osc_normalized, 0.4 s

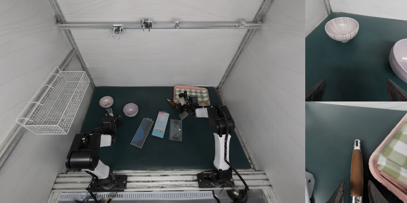R 531 -141 22, 60 59 -54, 57 -79 -23, 36. L 388 338 73, 87 19 -45, 22 -98 0, 93. Camera -125 60 886, 63 -1 -77, -1 -100 0

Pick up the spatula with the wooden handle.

[0.001, -0.001, 0.002, -0.009, 0.004, -0.001, 0.24, 0.000, 0.000, 0.000, 0.000, 0.000, 0.000, -1.00]
